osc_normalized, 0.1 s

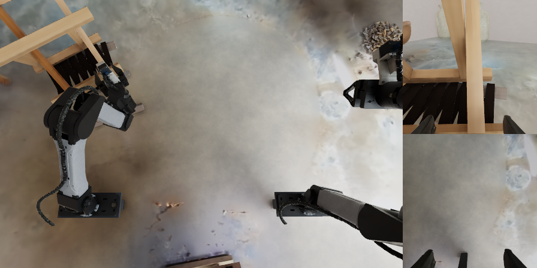R 276 -423 616, 50 1 -87, 0 -100 -1, 66. L 496 362 386, 82 57 2, 57 -82 -3, 65. Camera 0 -2 1138, 30 -1 -95, 0 -100 1

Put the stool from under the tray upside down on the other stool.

[0.000, 0.000, 0.000, 0.000, 0.000, 0.000, -0.41, -0.015, -0.012, 0.000, 0.000, 0.000, 0.000, -0.40]
